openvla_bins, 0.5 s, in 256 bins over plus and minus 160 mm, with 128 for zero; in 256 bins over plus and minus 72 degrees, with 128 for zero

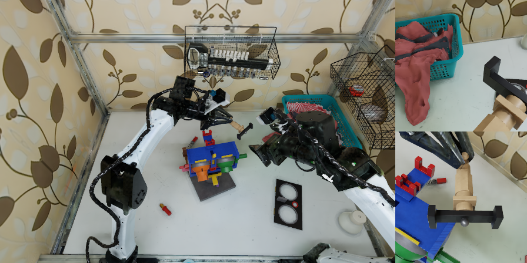R 192 17 673, -45 -21 87, 74 -63 23, 89. L 105 -43 769, 95 21 22, -7 85 -53, 9. Camera 893, -2 -63 -78

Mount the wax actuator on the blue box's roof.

110 121 163 127 127 128 246 128 128 127 128 128 128 0
